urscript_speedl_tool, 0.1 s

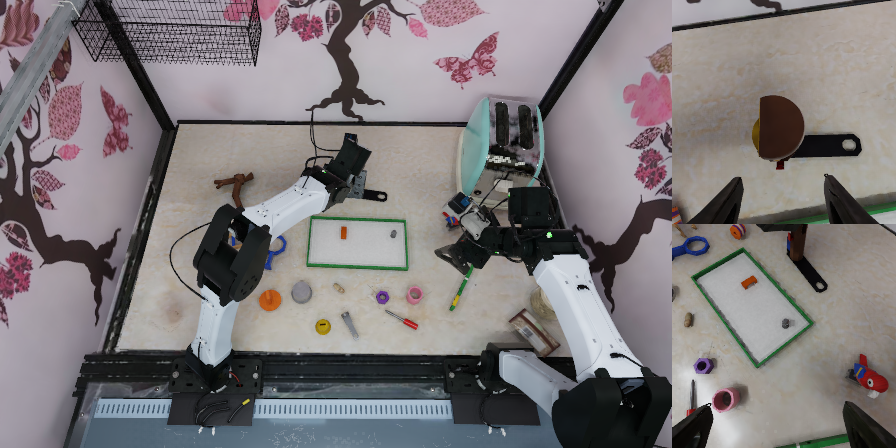R 256 739 378, -51 75 43, 65 0 76, 93. L 29 802 582, 13 74 66, 98 0 -20, 59. Camera 918, 0 87 49, 100 0 0

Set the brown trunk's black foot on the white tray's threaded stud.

speedl(in_tool([0.000, 0.000, 0.000, 0.00, 0.00, 0.00]), a=5) # right
rq_move(0) # right
speedl(in_tool([-0.002, -0.001, -0.005, 0.02, -0.04, 0.01]), a=5) # left
rq_move(96) # left
